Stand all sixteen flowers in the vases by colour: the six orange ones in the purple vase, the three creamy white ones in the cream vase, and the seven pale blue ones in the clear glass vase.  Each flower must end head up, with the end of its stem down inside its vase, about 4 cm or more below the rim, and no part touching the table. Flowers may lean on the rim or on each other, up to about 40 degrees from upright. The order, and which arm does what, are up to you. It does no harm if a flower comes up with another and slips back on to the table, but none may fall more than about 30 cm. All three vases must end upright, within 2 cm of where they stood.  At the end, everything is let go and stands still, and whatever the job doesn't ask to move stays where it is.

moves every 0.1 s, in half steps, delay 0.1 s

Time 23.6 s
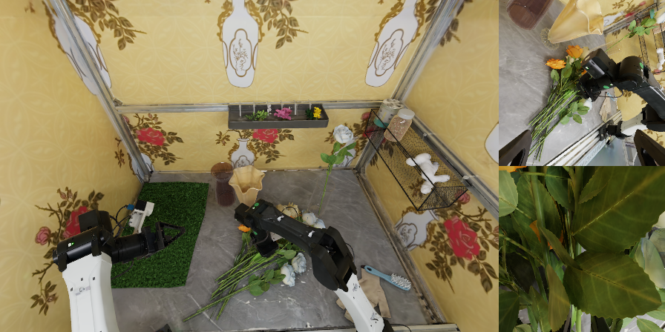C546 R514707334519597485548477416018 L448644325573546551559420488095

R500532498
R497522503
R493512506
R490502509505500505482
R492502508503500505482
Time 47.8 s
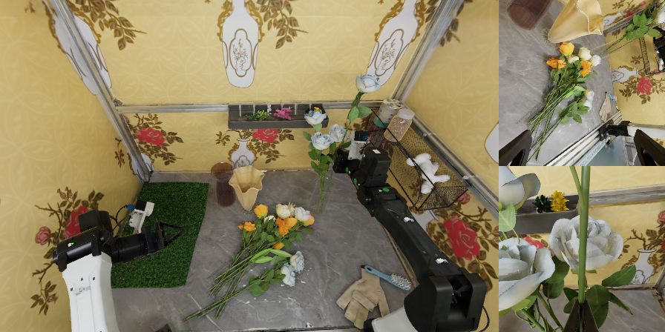C546 R578632394493519598599510505003 L448644325573546551559420488095

R507554496517498521498 L552528520502524526500
R508546498519498520498 L593550537503544547500
R507546502519498518498 L609568552507552562500
R506532507516498517497 L615582567508554574500
R504528507514498515498 L608586583513552579500
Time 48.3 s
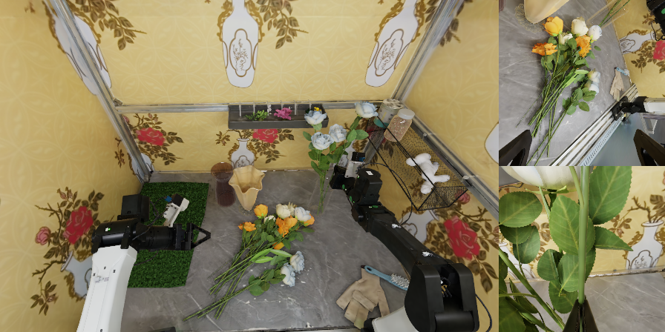C546 R581652393492520598598518504003 L468652327575561528567433467095

R501504504515498513521 L604584588519550580482
R499486502514498509522 L601588587523552579482
R502468475514498507516 L600594581525554576465
R504466448512498505500 L597600577524556574474
R508462407510498506500 L584596568521552569467
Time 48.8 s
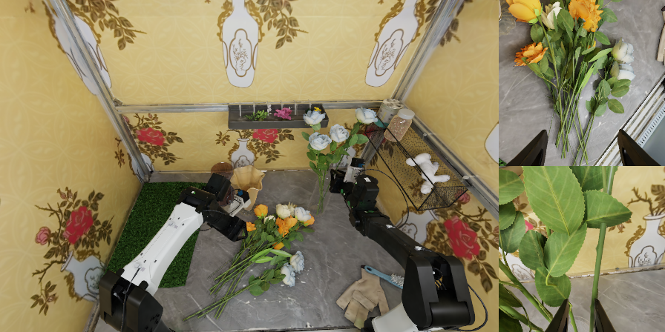C546 R581657393491518598598521505023 L495672339547588505568467434059

R509442385512498505500 L569592557518550566479
R500442372512494505500 L543586541513536552485
R491458370509490504500 L524582529509526539495
R467488364506474499517 L502582516506514525500
R449510358504460493517 L500582516508506515500
